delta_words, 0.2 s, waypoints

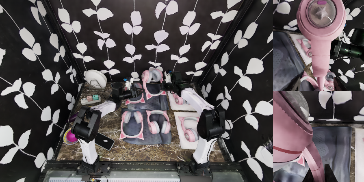R 208 688 627, -32 65 69, 95 27 19, 14. L 44 663 548, 91 13 40, 34 -79 -51, 58. Camera 897, 1 77 64, 100 -2 0

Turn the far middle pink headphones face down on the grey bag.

R right 0 tipaway 0 close 14 L right 11 up 10 away 14 tipaway 2 ccw 2 tipright 1 open 1
